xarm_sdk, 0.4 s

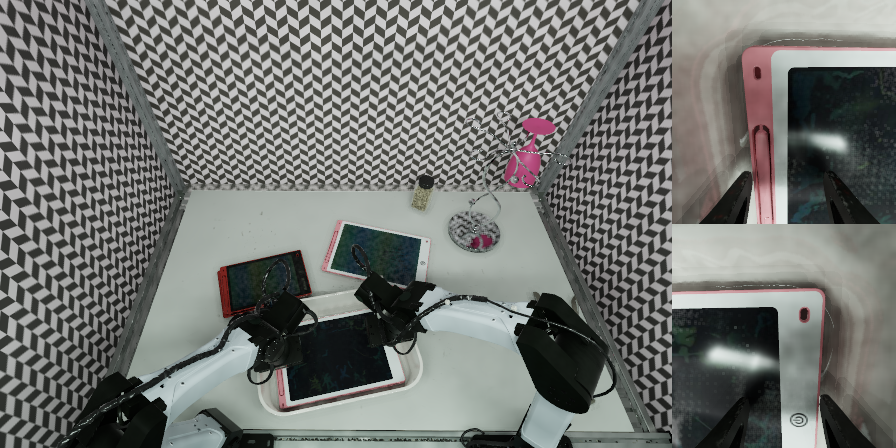R 240 -34 29, 19 10 -98, 21 -98 -6, 50. L 186 195 32, 21 -5 -98, 20 -97 9, 48. Camera -120 75 882, 63 0 -77, 1 -100 0
right.set_servo_cartesian([239.7, -34.0, 29.2, -176.7, -12.2, 11.5])
right.set_gripper_position(466)
left.set_servo_cartesian([186.0, 195.1, 31.8, 174.7, -11.0, 12.9])
left.set_gripper_position(448)

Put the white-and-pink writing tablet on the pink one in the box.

right.set_servo_cartesian([244.8, -46.8, 96.5, -179.2, -11.9, 11.6])
right.set_gripper_position(464)
left.set_servo_cartesian([189.0, 211.9, 98.1, 179.0, -11.5, 12.5])
left.set_gripper_position(437)
